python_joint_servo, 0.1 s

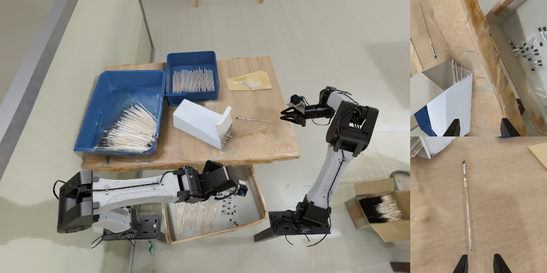R joints -21 133 97 -59 -57 -99, 445 -327 52, 26 80 -55, 96 -28 5, 25. L joints -77 85 59 -34 -30 48, 164 -14 136, 59 -30 -75, -67 33 -66, 39. Camera -102 25 861, 49 0 -87, -3 -100 -2
right.servo_j([-0.364, 2.323, 1.701, -1.027, -0.990, -1.731])
right.gripper.move(0.025)
left.servo_j([-1.339, 1.479, 1.024, -0.595, -0.519, 0.836])
left.gripper.move(0.039)

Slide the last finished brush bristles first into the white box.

right.servo_j([-0.372, 2.335, 1.712, -1.114, -0.995, -1.759])
right.gripper.move(0.026)
left.gripper.move(0.040)
